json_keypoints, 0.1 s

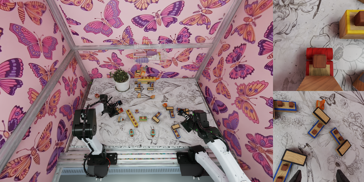R 214 -267 148, 64 11 -76, 55 -75 35, 49. L 350 236 23, 26 -47 -84, -87 -49 0, 31. Camera -121 59 908, 62 1 -79, -1 -100 -2
{"right": {"points": [136.9, -280.7, 238.8, 194.7, -241.3, 135.4, 232.8, -293.4, 159.9]}, "left": {"points": [317.8, 291.7, 123.9, 327.4, 223.2, 22.6, 371.7, 248.1, 22.7]}}

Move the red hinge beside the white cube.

{"right": {"points": [136.8, -280.7, 238.8, 194.5, -241.0, 135.3, 233.0, -293.6, 160.1]}, "left": {"points": [317.7, 291.6, 125.3, 319.4, 217.8, 24.5, 379.8, 251.8, 24.5]}}
